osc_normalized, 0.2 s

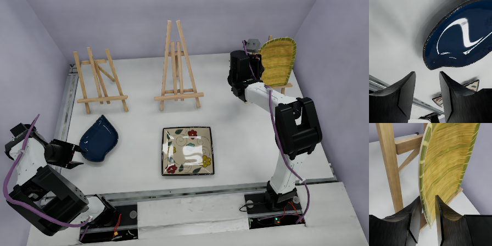R 506 -331 180, 67 -72 -19, -61 -67 41, 18. L 212 411 80, 25 -11 -96, 90 -34 27, 36. Camera -95 26 884, 47 -3 -88, -8 -100 -1

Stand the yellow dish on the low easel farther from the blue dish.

[0.002, 0.001, 0.001, 0.002, -0.004, 0.002, 0.36, 0.000, 0.000, 0.000, 0.000, 0.000, 0.000, 0.24]
